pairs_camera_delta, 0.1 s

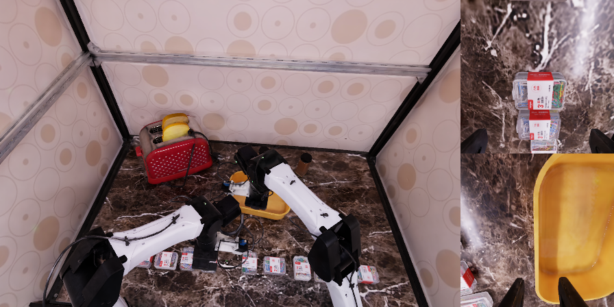R 87 163 823, 1 54 84, 23 -82 53, 30. L -68 301 751, -3 66 75, -8 74 -66, 93. Camera 859, 2 -65 -76

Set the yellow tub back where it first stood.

R: position x=+0 y=+1 z=-7 rotation rx=-0.2 ry=+0.2 rz=-0.1 grip=+1 | L: rotation rx=+0.0 ry=+0.1 rz=+0.1 grip=+1
